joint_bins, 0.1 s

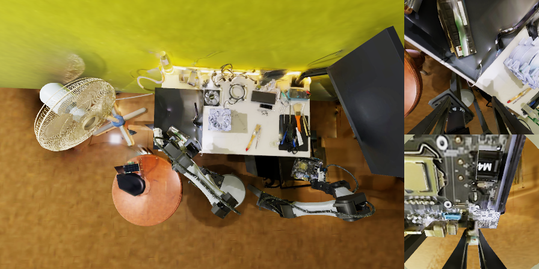R joints -53 138 63 -16 -7 -61, 214 -473 458, 8 9 -99, 14 -99 -8, 18. L joints 66 61 50 -72 17 2, 112 359 751, 30 -2 -95, 85 -45 28, 69. Camera 124 300 1834, 8 3 -100, 37 -93 1

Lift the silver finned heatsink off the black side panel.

131 134 127 133 130 121 0 147 131 124 139 137 145 193
